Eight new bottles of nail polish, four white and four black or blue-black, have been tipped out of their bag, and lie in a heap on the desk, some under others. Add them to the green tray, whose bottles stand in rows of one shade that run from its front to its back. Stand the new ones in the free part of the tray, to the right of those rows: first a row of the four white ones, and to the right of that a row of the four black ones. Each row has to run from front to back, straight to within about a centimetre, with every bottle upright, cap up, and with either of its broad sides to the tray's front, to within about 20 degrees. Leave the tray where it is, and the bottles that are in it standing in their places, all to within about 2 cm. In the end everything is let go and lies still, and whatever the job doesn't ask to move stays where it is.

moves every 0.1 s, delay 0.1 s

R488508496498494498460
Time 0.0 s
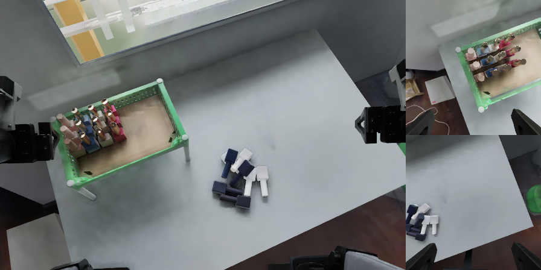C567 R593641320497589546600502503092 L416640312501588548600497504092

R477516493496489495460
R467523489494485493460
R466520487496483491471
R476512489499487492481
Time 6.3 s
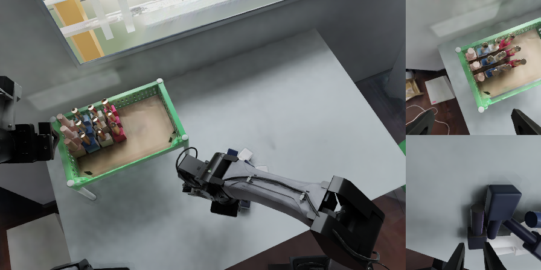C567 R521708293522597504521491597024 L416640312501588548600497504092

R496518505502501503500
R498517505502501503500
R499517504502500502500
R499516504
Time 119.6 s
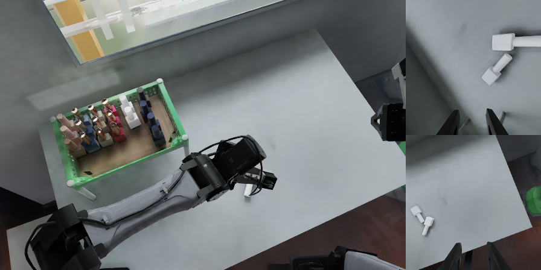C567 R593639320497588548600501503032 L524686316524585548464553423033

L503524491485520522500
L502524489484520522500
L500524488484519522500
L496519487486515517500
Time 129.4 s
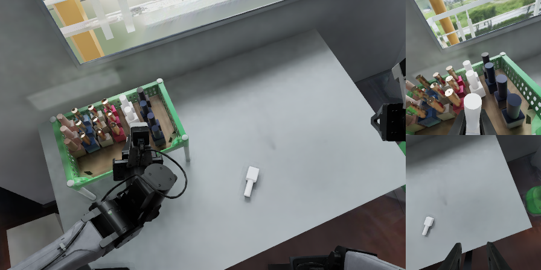C567 R593639320498588548600501503032 L461661324476528593596523518016

L494485527519486479490
L495486518517490483490
L496487510515492486490
L496490506513494488490
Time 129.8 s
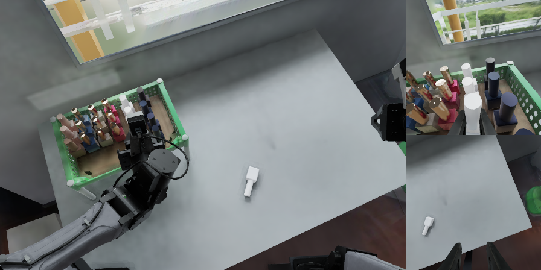C567 R593639320498588548600501503032 L460665331470525592595510528016

L496490505512494490490
L495486504511494491490
L496485504510494492490
L496485503510495492490
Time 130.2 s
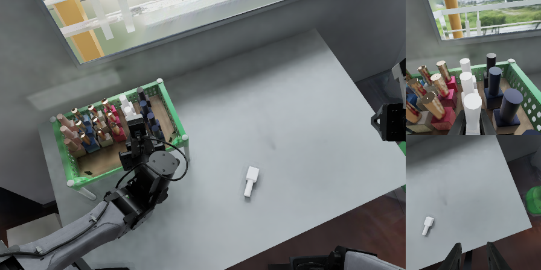C567 R593639320498588548600501503032 L459668332470523592595507529016

L496489502509495493490
L496491502509495493490
L497489502509495493490
L497488502508495494490
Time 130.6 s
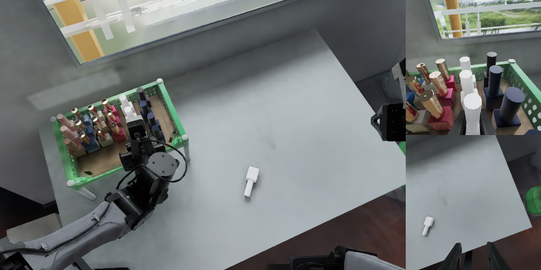C567 R593639320498588548600501503032 L459670332470522593595505530016

L496488501507495495490
L496488501506495495490
L496488501506496495490
L496488501506496495490
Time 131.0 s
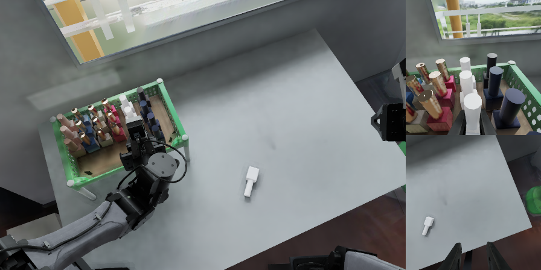C567 R593639320498588548600501503032 L459670333470521593595503530016

L496488501506496495490
L497488501505496496490
L497489501505496496490
L499491501504498497490
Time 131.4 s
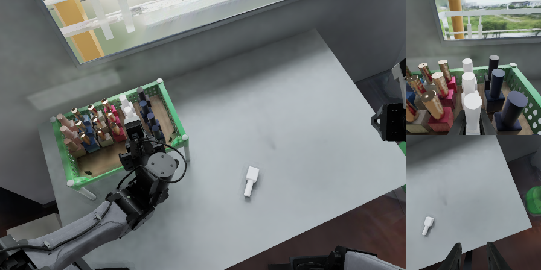C567 R593639320498588548600501503032 L459669333468520593595501532016

L500492501503499498490
L501494501
L501495501
L501496501
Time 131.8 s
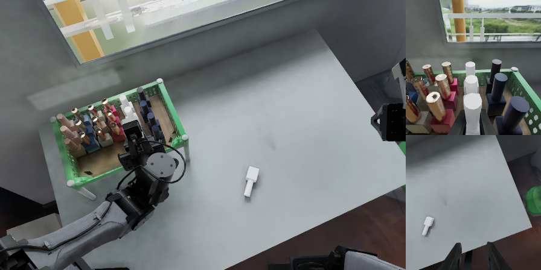C567 R593639320498588548600501503032 L458668333467518593594499534016

L502496501
L502496501
L501496501
L501497501
L501498500
hold
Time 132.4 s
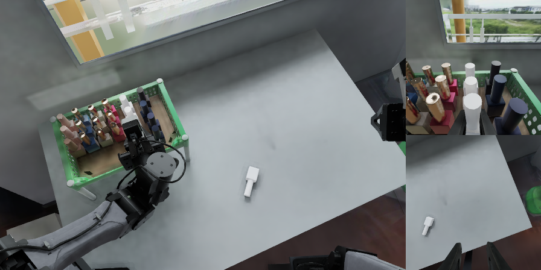C567 R593639320498588548600501503032 L458667333467518593594498534016

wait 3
L499502499
L498505498
L499506498
L499508498
L498510498
L498512498
L498513498
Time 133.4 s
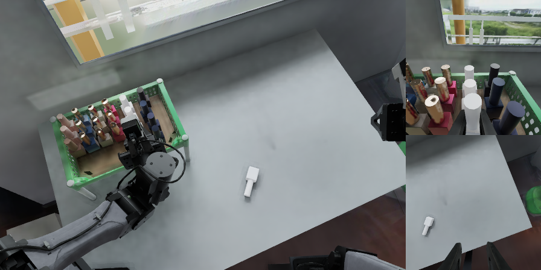C567 R593639320498588548600501503032 L459666333467516593594496534016

L498514497498500502490
L497515497497500503490
L497515497497500503490
L497516497497500503490
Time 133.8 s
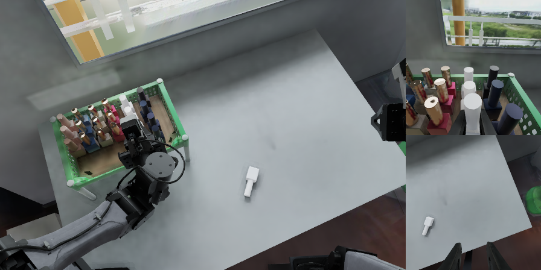C567 R593639320498588548600501503032 L459666333467516593594494534016

L498514497497500503490
L499510499497500502515
L500505500499500501515
L500502500499500501512
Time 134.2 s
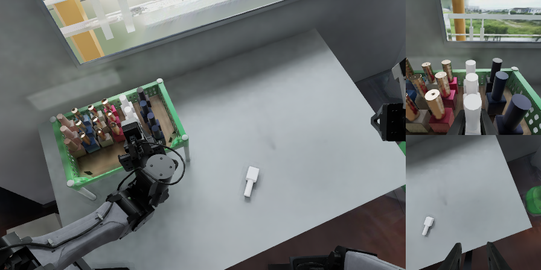C567 R593639320498588548600501503032 L458669332467517593594497534024

L500502500
L499502499
hold
L504486489
L508471479
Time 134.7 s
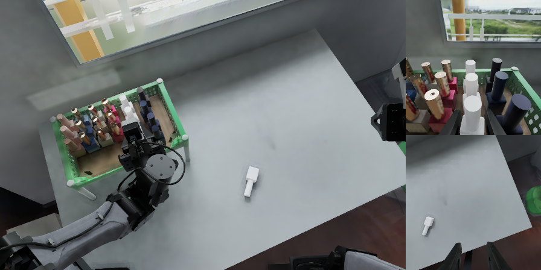C567 R593639320498588548600501503032 L458669332467517593594497534030

L513454465498502500500
L519440457499504498500
L521457456495506499500
L520481458489508503500
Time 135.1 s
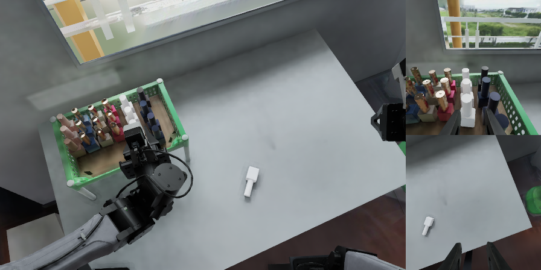C567 R593639320498588548600501503032 L465655323473518595596495529030

L517501464486509506500
L519512471485509505509
L524516477485509503509
L530520481484510502505
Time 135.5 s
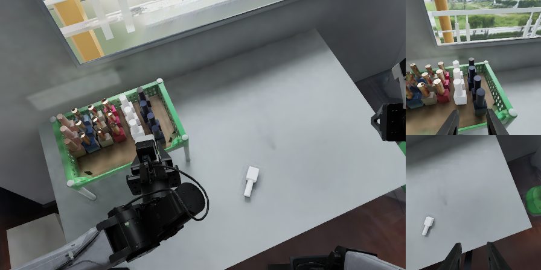C567 R593639320498588548600501503032 L473654314481527595598500519036

L535525484483510501500
L536526486482510500500
L538526487482510499500
L528519489486508498500
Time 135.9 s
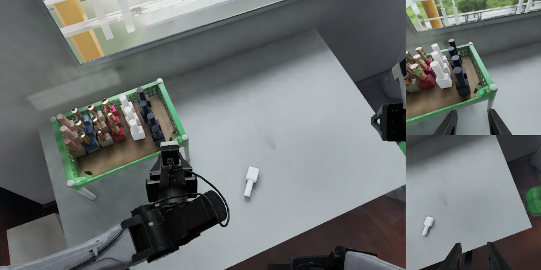C567 R593639320498588548600501503032 L483662310489540591599506510038

L528519489487507498500
L532519489486508498500
L540523489484509499500
L532517489487508499500
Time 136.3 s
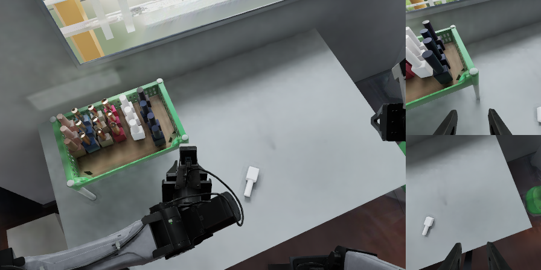C567 R593639320498588548600501503032 L492669309495551586600507502038

L531518489486507499500
L533519489486508498500
L540523489484509498500
L532519489487508499500
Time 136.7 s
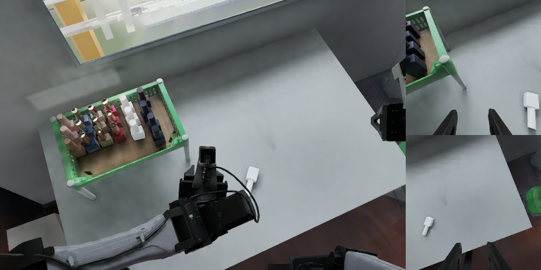C567 R593639320498588548600501503032 L502677307500561579600507495038

L534519488486508499500
L537519488486509498500
L542522488484510499500
L532518488487509500500
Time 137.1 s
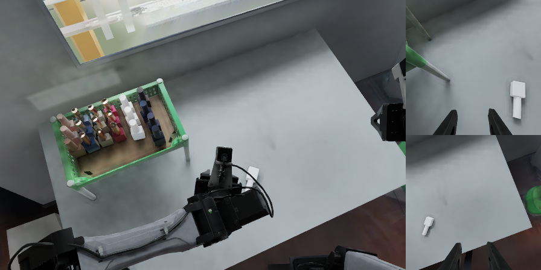C567 R593639320498588548600501503032 L511684306505570571599505489038

L533519488486510500500
L533518488486510500500
L535519489486510500500
L530519490487509500500
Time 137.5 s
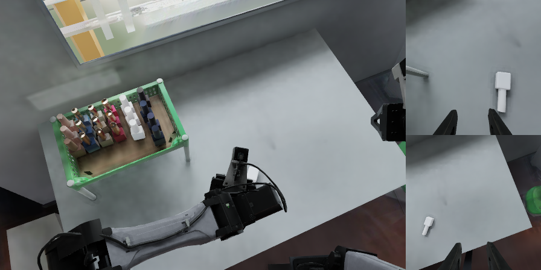C567 R593639320498588548600501503032 L522692305510578561598503480038

L519513490490507500500
L517509490491506500500
L517506491492506500500
L518506492493505500500
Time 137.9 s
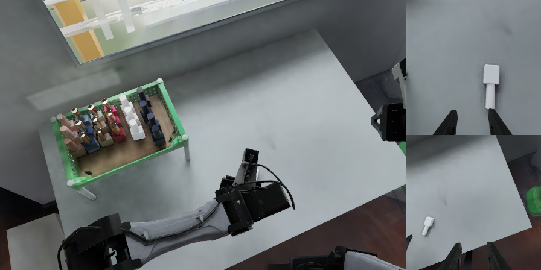C567 R593639320498588548600501503032 L527696303513582555597501476038

L514507492493505501500
L511507492493505501500
L511506492494505501500
L511505493494504501500
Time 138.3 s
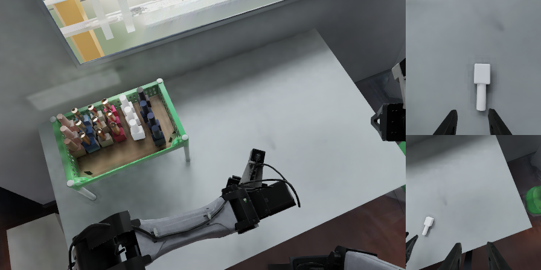C567 R593639320498588548600501503032 L531699303515584552596500473038

L511505494494504501500
L509503494494504501500
L505502493495503501500
L502501494496502502500
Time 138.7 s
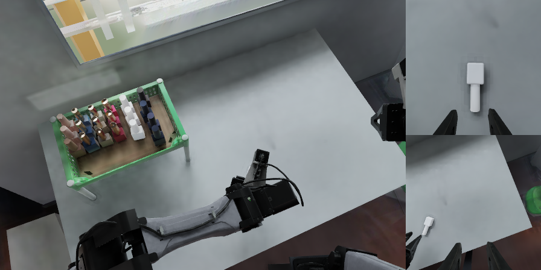C567 R593639320498588548600501503032 L533700302516586549596498471038

L502500495497502502500
L502500495497502502500
L502500495497502501500
L501500495497502501500
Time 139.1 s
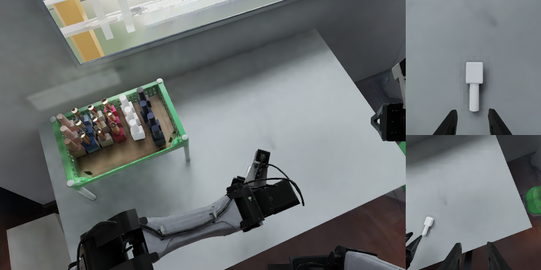C567 R593639320498588548600501503032 L534700302516586548595498470038

L500501496
L500500497
hold
hold
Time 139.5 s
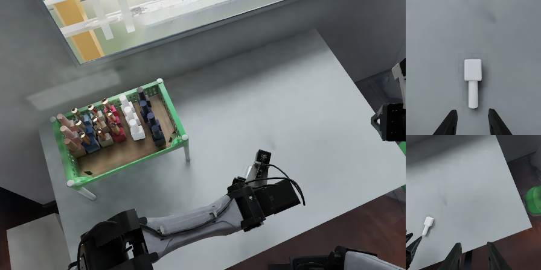C567 R593639320498588548600501503032 L534700301516587546595499469038

hold
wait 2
L502511504
L503521507
L504525509
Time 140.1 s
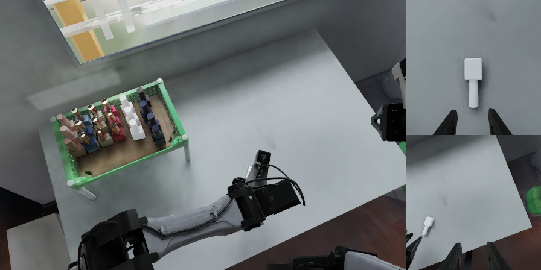C567 R593639320498588548600501503032 L534702301516588546595499469038

L504525510
L502521510
L500519509
L500518508
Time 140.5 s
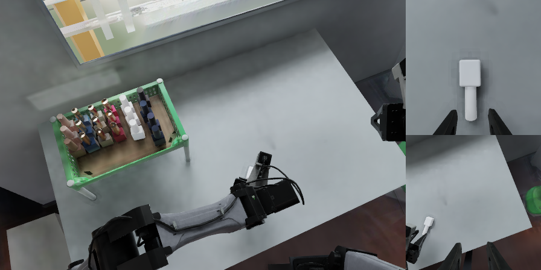C567 R593639320498588548600501503032 L535708302515588545595500468038

L499516507
L499512506
L498512505
L498513505
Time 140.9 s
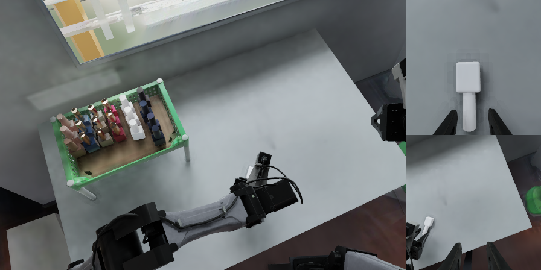C567 R593639320498588548600501503032 L536711303516588546595499468038

L497516506
L496515505
L495512505
L496508504
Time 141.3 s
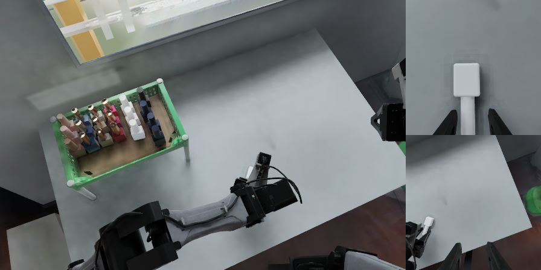C567 R593639320498588548600501503032 L536713304516587546595499468038

L496507504
L496507504
L496507504
L497505503
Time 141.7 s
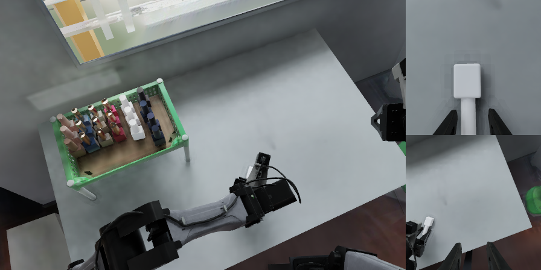C567 R593639320498588548600501503032 L536714304516587546595499468038

L499503502501499499469
L500502500501499499469
L500501500500500500484
L499501499500500501491
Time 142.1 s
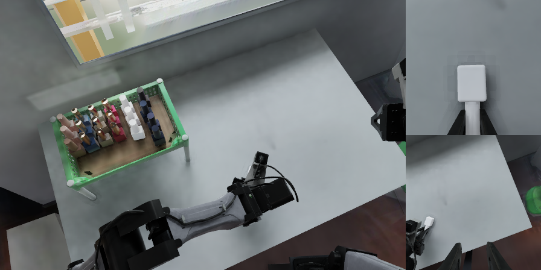C567 R593639320498588548600501503032 L535715305517587546595498469017

L499501499500500501491
L499501499500500501491
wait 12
L498481500
L497462500500500501490
L489451499500506507490
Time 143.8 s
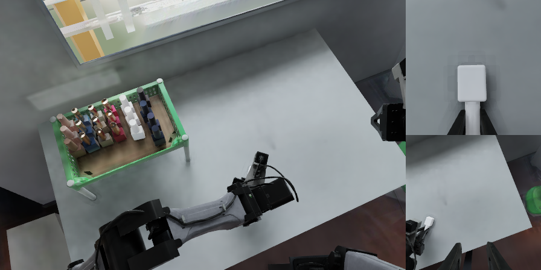C567 R593639320498588548600501503032 L534715305514588545595501469017

L484441499501512510490
L479437500502517512490
L476435501502520513490
L474439502502521514490
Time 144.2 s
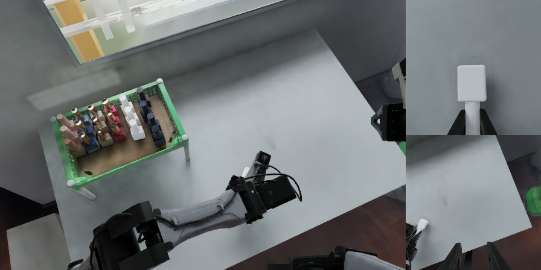C567 R593639320498588548600501503032 L529707303507590543590513459017

L472444502502521515490
L470448501502521516490
L469448501503521516490
L468446503504521515490
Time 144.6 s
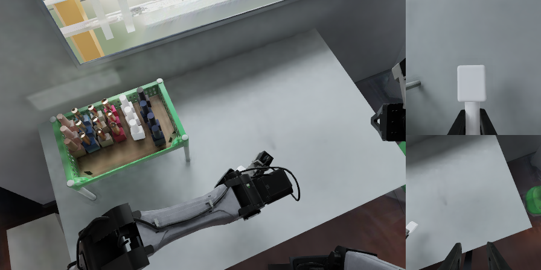C567 R593639320498588548600501503032 L521699302498592540576527441017

L468446504504521515490
L467446504504521515490
L467447504504521516490
L466448504503522516490
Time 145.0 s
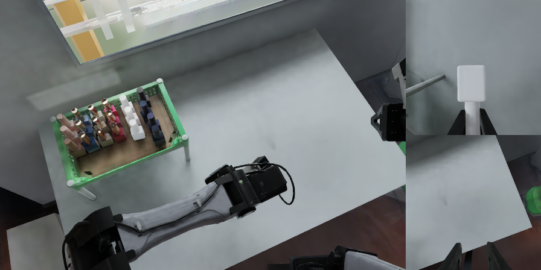C567 R593639320498588548600501503032 L513691301490591540556539427017

L465448504503522516490
L464449504503522516490
L463450503504521516490
L463451503504521517490
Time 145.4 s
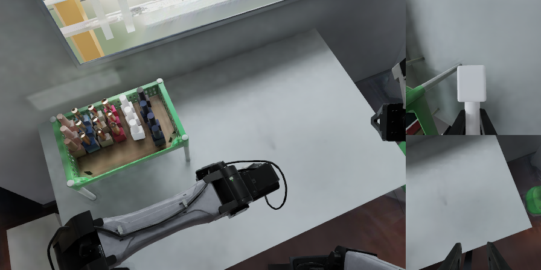C567 R593639320498588548600501503032 L504683301482589542531546417017

L463452503503521517490
L461454503503521518490
L461455504503521518490
L460455503503521518490
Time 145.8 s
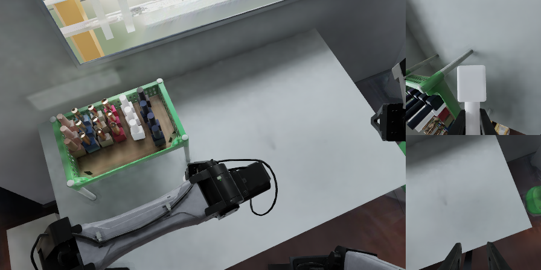C567 R593639320498588548600501503032 L496675301475585547504549413017

L459458503502521519490
L458461503502521521490
L457464503501521522490
L458466504501520522490
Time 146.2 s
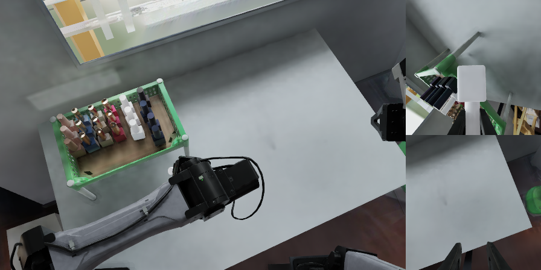C567 R593639320498588548600501503032 L488667302471580552477547415017

L458467506501520522490
L459468508501519522490
L460470509501519523490
L462472511501519524490
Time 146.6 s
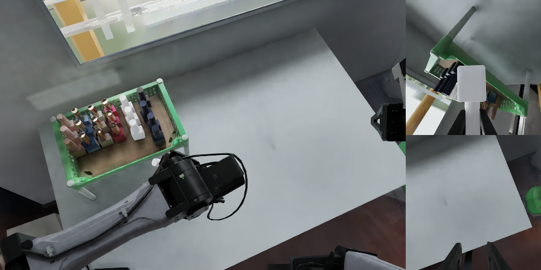C567 R593639320498588548600501503032 L479662305466575557453539421017

L463474513501519524490
L466477517502518524490
L470479521503517523490
L476485526504516522490
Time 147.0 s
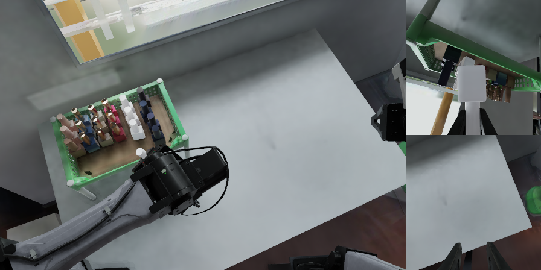C567 R593639320498588548600501503032 L468659309458566562430519432017

L480489530505516522490
L485495534506514520490
L490496534507512516490
L495492528508509510490
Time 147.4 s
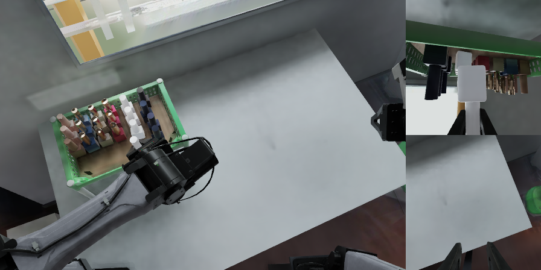C567 R593639320498588548600501503032 L464663317453559566419502441017

L498495520508506506490
L499497514507504503490
L497500510507502501490
L496500508506501500490
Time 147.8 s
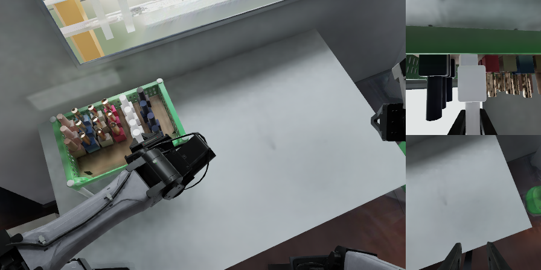C567 R593639320498588548600501503032 L464666322454554570415496447017

L496496507506500500490
L497494506507500499490
L496494505507499499490
L495497504506499499490
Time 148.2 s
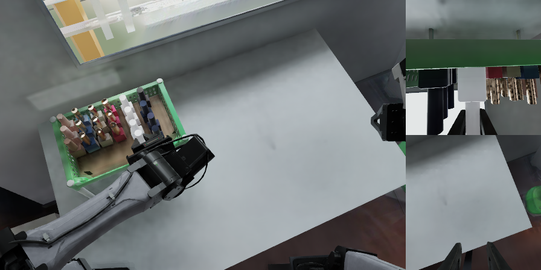C567 R593639320498588548600501503032 L464669322455554571414496448017

L495497504506499499490
L496496504506499499490
L495493504506499499490
L496490504506499499490
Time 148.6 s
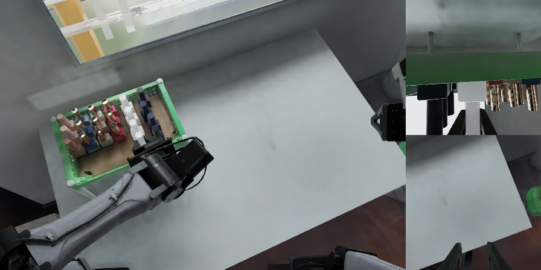C567 R593639320498588548600501503032 L464672322455553571414496449017

L495489504505499499490
L495489503505498499490
L495489503505498500490
L495490502505499500490
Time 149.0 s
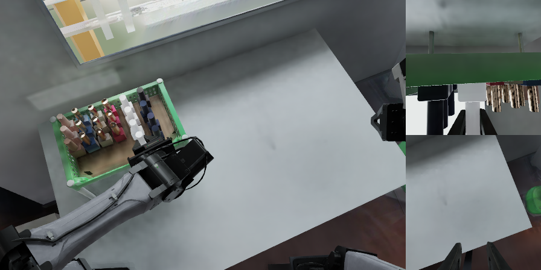C567 R593639320498588548600501503032 L464672323455553572414496448017

L496491502504499499490
L497493501503499499490
L499493500
L500495499
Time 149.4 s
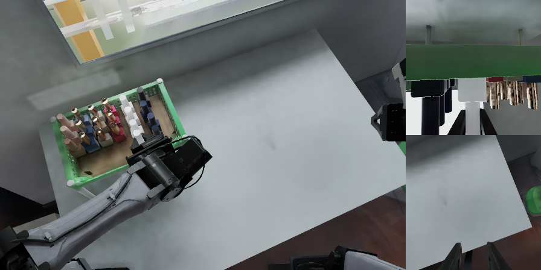C567 R593639320498588548600501503032 L462671324453550573415498447017

L501497499
L501498499
hold
hold
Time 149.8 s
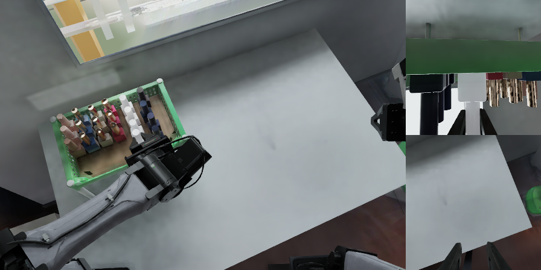C567 R593639320498588548600501503032 L462670324454550573415498447017

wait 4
L501502499
L501505499
L501507499
L501508499
L500510499
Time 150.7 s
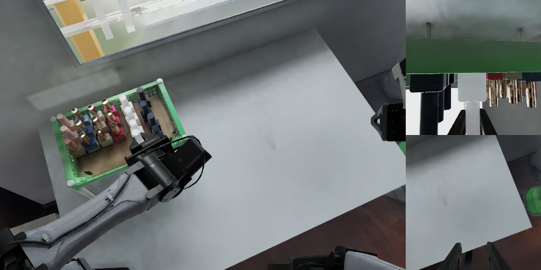C567 R593639320498588548600501503032 L462670324454550573415499447017

L500511499
L500511498
L500510499
L500509499
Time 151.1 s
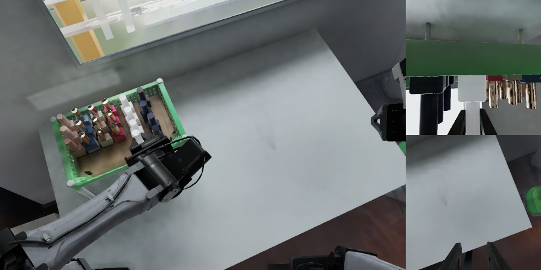C567 R593639320498588548600501503032 L462670324454550573416500447017

L500509499
L500509498
L500507499
L501505500499501501522
L502503500500501501522
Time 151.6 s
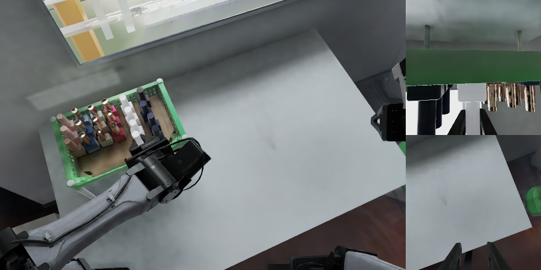C567 R593639320498588548600501503032 L462672323453550573416499446019

L501503500500501501516
L501502499
hold
hold
